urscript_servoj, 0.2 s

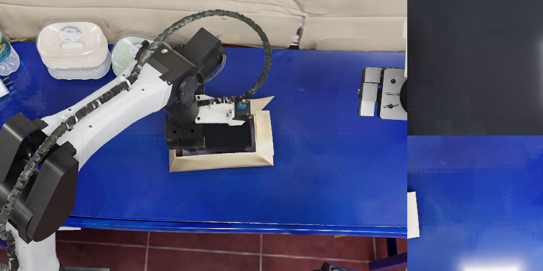R joints -13 78 98 -85 -5 -10, 274 -298 306, 44 -1 -90, -3 -100 0, 93. L joints -37 112 88 -61 7 50, 297 -1 83, 0 -15 -99, -100 -5 1, 74. Camera -26 -35 917, 35 1 -94, 4 -100 0
servoj([-0.2354, 1.3627, 1.7183, -1.4788, -0.0894, -0.1810]) # right
rq_move(0) # right
servoj([-0.6500, 1.9534, 1.5332, -1.0636, 0.1261, 0.8696]) # left
rq_move(54) # left

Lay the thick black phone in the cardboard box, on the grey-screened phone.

servoj([-0.6595, 1.9658, 1.4922, -0.9779, 0.1505, 0.8405]) # left
rq_move(168) # left
